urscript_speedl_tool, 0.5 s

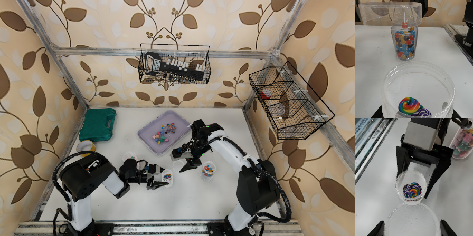R 26 692 302, -66 70 -28, -39 1 92, 55. L -34 778 275, 99 16 2, 3 -1 -100, 55. Camera 850, 2 77 64, 100 -2 0

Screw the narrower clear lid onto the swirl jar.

speedl(in_tool([0.018, 0.007, 0.064, -0.04, 0.35, -0.03]), a=5) # right
rq_move(157) # right
speedl(in_tool([0.000, 0.000, 0.000, 0.00, 0.00, 0.00]), a=5) # left
rq_move(154) # left
